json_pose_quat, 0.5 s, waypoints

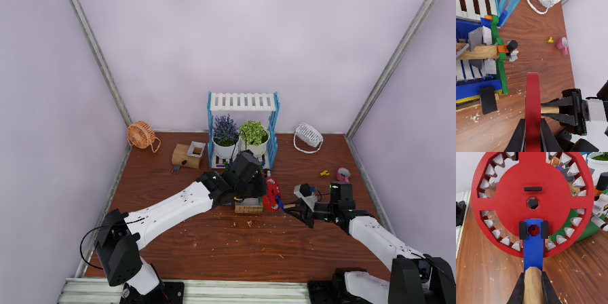R 242 -153 130, 28 88 -38, 92 -37 -16, 15. L 276 -58 225, 41 -62 -68, -20 -78 59, 15. Camera -115 58 882, 64 0 -77, 0 -100 0
{"right": {"position": [0.242, -0.153, 0.130], "rotation": [0.364, -0.712, -0.430, -0.420], "gripper": 0.015}, "left": {"position": [0.276, -0.058, 0.225], "rotation": [0.330, 0.915, -0.025, 0.230], "gripper": 0.015}}

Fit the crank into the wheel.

{"right": {"position": [0.248, -0.145, 0.147], "rotation": [0.365, -0.708, -0.432, -0.423], "gripper": 0.000}, "left": {"position": [0.275, -0.059, 0.225], "rotation": [0.333, 0.914, -0.025, 0.230], "gripper": 0.000}}
